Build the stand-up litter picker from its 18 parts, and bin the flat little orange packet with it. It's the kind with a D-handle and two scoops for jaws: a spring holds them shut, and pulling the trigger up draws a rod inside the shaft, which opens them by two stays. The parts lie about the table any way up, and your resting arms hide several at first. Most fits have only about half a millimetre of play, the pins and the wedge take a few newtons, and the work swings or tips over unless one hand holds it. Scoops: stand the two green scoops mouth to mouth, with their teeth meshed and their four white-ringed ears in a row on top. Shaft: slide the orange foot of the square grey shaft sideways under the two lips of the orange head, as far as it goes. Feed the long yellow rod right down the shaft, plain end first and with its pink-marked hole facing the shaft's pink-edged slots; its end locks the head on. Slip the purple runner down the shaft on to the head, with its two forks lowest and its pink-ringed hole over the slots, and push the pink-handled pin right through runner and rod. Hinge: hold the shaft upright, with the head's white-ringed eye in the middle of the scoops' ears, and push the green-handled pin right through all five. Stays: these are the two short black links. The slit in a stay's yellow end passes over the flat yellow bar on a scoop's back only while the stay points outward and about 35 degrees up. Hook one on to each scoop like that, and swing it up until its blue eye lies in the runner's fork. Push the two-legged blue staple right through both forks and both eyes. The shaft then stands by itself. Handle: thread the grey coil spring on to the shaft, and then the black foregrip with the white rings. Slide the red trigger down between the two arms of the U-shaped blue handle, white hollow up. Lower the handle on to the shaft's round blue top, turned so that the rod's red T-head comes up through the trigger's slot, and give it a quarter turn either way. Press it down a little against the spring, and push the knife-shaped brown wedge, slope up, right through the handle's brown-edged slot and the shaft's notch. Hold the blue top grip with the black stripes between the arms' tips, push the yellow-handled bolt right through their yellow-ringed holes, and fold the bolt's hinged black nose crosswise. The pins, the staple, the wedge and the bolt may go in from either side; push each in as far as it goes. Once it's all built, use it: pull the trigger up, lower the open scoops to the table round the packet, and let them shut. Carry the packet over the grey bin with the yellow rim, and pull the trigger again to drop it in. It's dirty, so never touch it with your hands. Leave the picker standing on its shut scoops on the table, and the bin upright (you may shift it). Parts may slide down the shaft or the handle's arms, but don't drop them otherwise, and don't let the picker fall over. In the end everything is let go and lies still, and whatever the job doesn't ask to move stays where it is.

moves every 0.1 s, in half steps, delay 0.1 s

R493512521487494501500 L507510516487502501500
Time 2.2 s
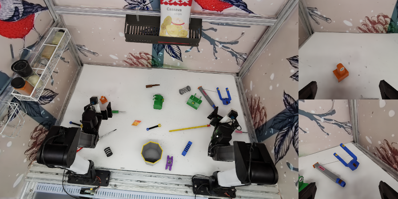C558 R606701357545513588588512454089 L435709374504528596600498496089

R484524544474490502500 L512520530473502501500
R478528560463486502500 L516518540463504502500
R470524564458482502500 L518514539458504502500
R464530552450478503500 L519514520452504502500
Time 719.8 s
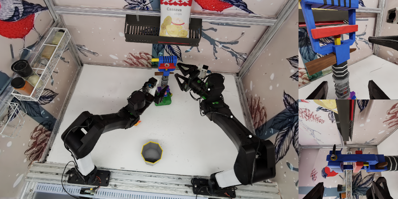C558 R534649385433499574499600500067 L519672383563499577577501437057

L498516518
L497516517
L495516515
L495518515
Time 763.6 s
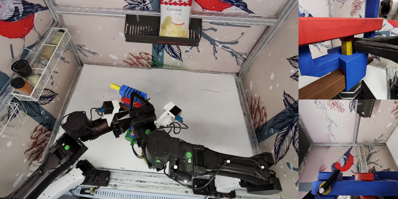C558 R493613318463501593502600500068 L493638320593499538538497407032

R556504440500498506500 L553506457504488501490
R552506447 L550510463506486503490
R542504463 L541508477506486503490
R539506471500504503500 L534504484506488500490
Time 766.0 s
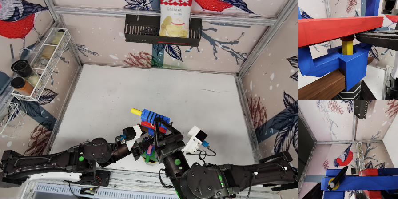C558 R507617303460499592499600500068 L507644306590499545545500410032

R499504501 L503496497
R497506500 L503496497
R497504500 L500496497
R497504500 L500496497
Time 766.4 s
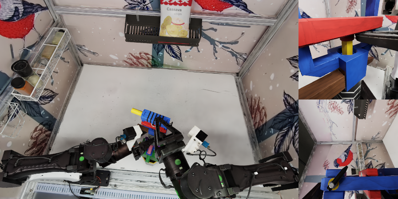C558 R507617303461499592499600500068 L507644306590499544544500410032

R497504500
R497504500
R497504500
R497504500
R497504500
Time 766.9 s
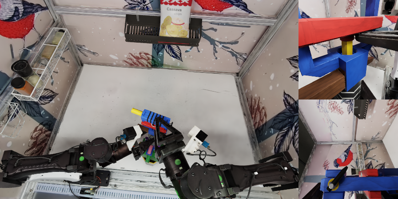C558 R507617303461500592499600500068 L507644306590499544544501410032

R497504500
R497504500
R497504500
R500508503 L501500504
R501512504 L501502507
R504514507 L503502509
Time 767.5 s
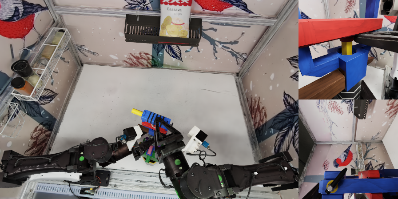C558 R507618303461500592500600500068 L507644306590499543543501410032

R506508506 L505504509
R508498506 L506502506
R507490504 L504498504
R506488503499498504492 L501494504
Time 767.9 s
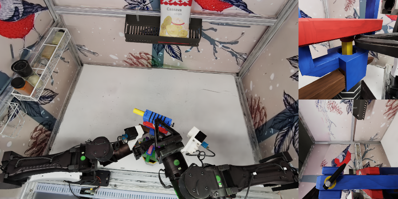C558 R508619303461500592501600500068 L508646307590501543543502410032

R503488503500498503492 L499490504500496494490
R503484503499498504487 L499490504500496494490
R503480503498498507491 L499492504
R503476503498498507487 L499494504
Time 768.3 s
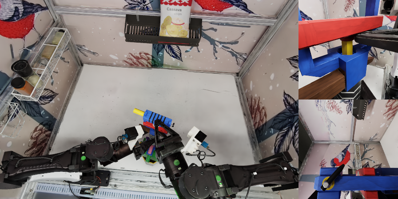C558 R507619303460501592503600501053 L508645307590500543543501410032

R503476503498498507490 L500494503
R503476503498500507486 L499494501
R503476503498500507490 L499494501
R501480501498500507485 L497494503
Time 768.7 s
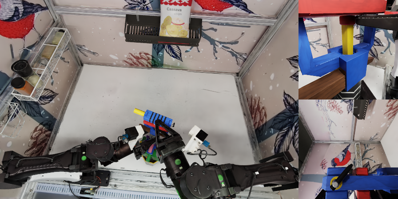C558 R508618303460501592503600501038 L508645307590500543543502410032

R500484503498500507490 L497494503
R500486503498500507493 L497494503
R501490501 L497494503
R501490501 L497494503
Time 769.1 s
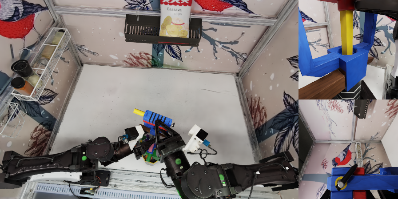C558 R508617303459500591502600501032 L508645307590500543543502410032

R503490503 L499494501
R501490501500500506506 L499494501
R501492501 L497496503
R501492501 L499496501
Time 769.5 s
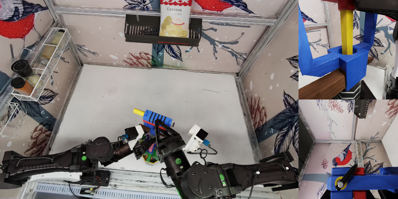C558 R507616303459500591501600501032 L508645307590499543543501410032

R501494501
R501494501
R501494501
R501496501
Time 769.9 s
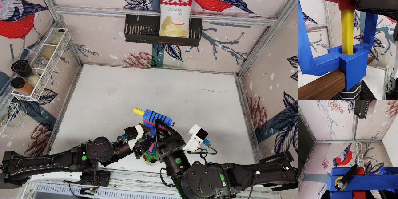C558 R507616303459500591501600501032 L508645307590499544544501410032

R503496500
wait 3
R503496500 L499496499
R503494500 L499492499
R503492500499500501514 L500488500
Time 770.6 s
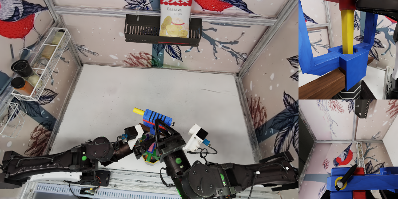C558 R507616303459499591500600501032 L508644307590499544544501410032

R501492501 L499484501
R501492501500502500507 L500484500
R503494500 L503494497
R503496500500502497506 L503494497
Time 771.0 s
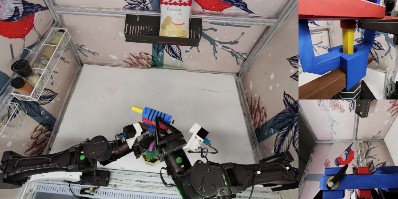C558 R507614303459499591498600500046 L507641307590497544544500410032

R503496500500502497506 L504490499
R501502501499502496511 L504496499
R504506501499502496507 L504502499
R501508501500502494512 L504506499
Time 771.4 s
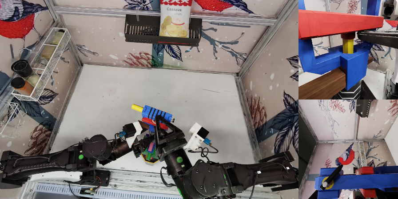C558 R508613303459499591497600500059 L507639308589497545545500411032

R500512500500502494509 L504510496500504506490
R500512500502502493505 L506510494501506507490
R500512500500500492500 L507510493501506507490
R499514499502500490500 L507508490501506507490
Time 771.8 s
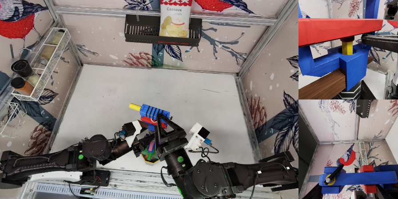C558 R508612303459498591495600500068 L507639308589498546546499411032

R499514499502500490500 L506506492501506504490
R500514523502498490500 L508504517501502504490
R502514545502496490500 L508504543
R503512569502494493500 L509504569501496501490
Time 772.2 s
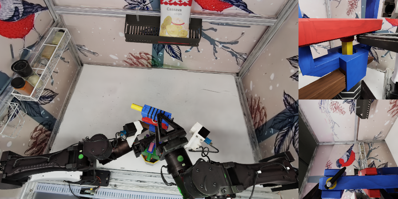C558 R509613307462499592498600500068 L508640310589500545545500411032

R498510576501486496500 L508502581501496499490
R493508554500484497500 L510498557
R489504552500480500500 L512494555501500496490
R490500556500480503500 L512492558
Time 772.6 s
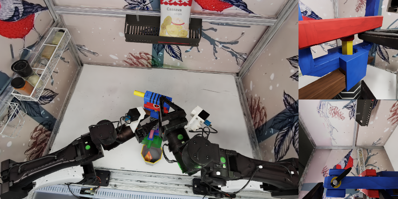C558 R511615320462500592502600501068 L508642323587502550550501413032

R491498548500482503500 L509488553503502494490
R489500552500480503500 L509490558503500494490
R486500558501480504500 L509490561504500496490
R485498548500480506500 L509488553504500493490
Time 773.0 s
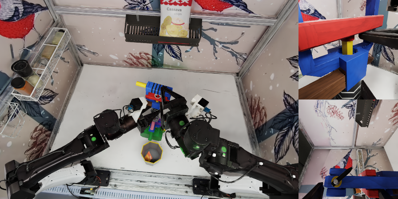C558 R513615331458500591502600501068 L510642334586502551551500414032

R482510551501478504500 L509500558506496494490
R481520555501476504500 L507510560506494494490
R478518543503476506500 L506508550506494494490
R476532545501476507500 L503524552504492493490
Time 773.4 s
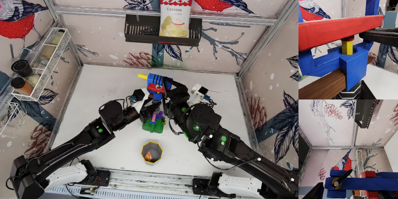C558 R515619342455502589503600500068 L511646344584503555555500416032

R475540543503476509500 L500530552506490492490
R477532533503478509500 L499524542507492493490
R477548522503482506500 L498552530506492494490
R474556508504484507500 L495570515504494496490
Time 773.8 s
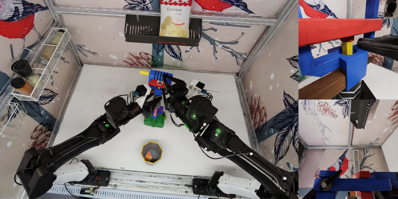C558 R515626349450502587503600499068 L512650351582502558558500418032

R479550501504486507500 L494560508506496494490
R486550497504490507500 L493562507504496496490
R492538494507492510500 L490550504509496492490
R494530494507494513500 L489540503509496489490
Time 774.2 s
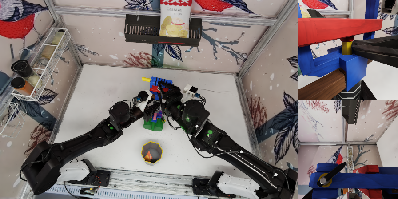C558 R512639349446505584505600498068 L512663351582505558558499418032

R497526497507496513500 L489538503507496490490
R499516499507496513500 L489528503509496492490
R500510497508498511500 L489520503509496492490
R500504497507498510500 L487516501509496492490
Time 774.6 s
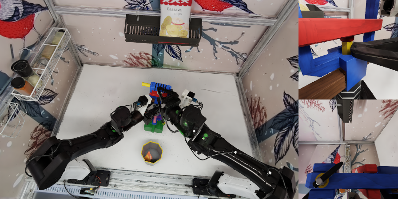C558 R512646349446504584504600498068 L513670351582504557558500418032

R500500497505498509500 L487512501507496493490
R500498497505498509500 L487510501506496494490
R500500497505498509500 L486514503506496494490
R500506497504498507500 L484518501504496496490
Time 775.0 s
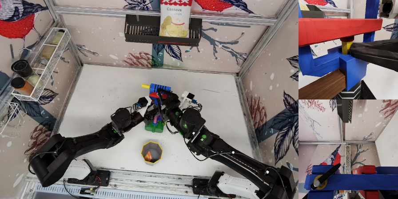C558 R512647349446502584503600500068 L513671352582501557557500418032

R500508497503498506500 L486520500503496497490
R499508499503498506500 L486520500
R499506499503498506500 L487520498503496497490
R499504499503498506500 L487518498503496497490
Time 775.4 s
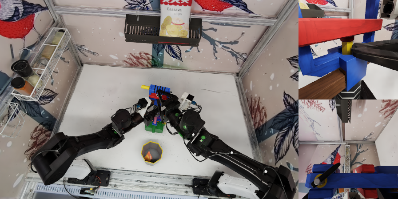C558 R512649348445501584502600500068 L513673352582501558558500418032

R499502499503498506500 L486514500
R499500499503498506500 L487514498
L487514498
L486514500
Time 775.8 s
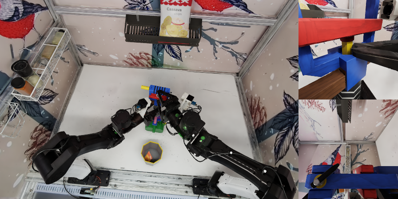C558 R512649348445501584502600500068 L513674352582500558558500418032

L487514498
L489512500
L493512501
L494512503
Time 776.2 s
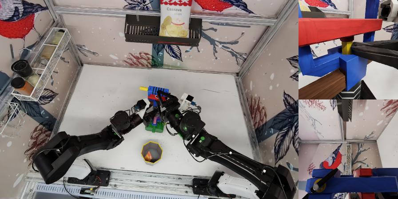C558 R511649348444499583500600501068 L512674351582498558558500418032

L497512503
L497512503
L499512501
L499512501
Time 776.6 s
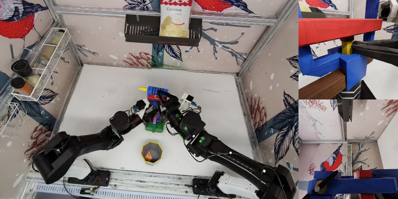C558 R512649348444499583500600501068 L511674351581497559559500419032

L499510501
L499510501
L499510501
L499510501
L500510500
L500510500
L500510500
L500510500
L500508500
L500508500
L500508500
L500508500
L500508500
L500508500
L500508500
L500508500
L500508500
R507498490 L500506500
R513496479 L500502500
R525496462
R536494448
R541494439
